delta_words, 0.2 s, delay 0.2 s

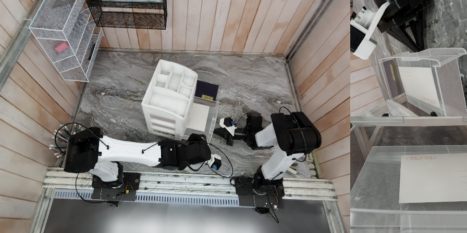R 183 907 398, -91 32 25, 27 2 96, 0. L 104 794 309, 49 60 63, -38 80 -47, 35. Camera 934, 0 88 47, 100 0 0

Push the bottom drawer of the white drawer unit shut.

R left 3 up 1 near 2 tipaway 0 L right 0 tipaway 0 open 1
